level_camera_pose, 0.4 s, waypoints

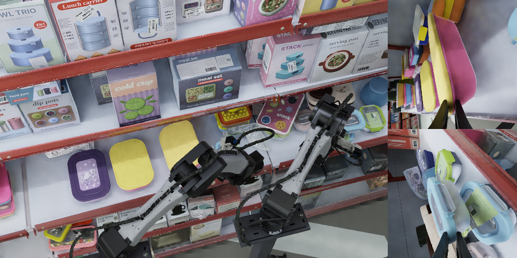R 516 1457 887, 60 48 64, -33 87 -35, 12. L 28 1462 767, -63 53 57, 59 80 -10, 11. Camera 1562, 0 85 52, 100 0 0
R629864472560548564467587465012 L507866442437553557559580490011

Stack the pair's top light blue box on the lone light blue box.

R629864472560548564467587465000 L500868438430546555545588484000
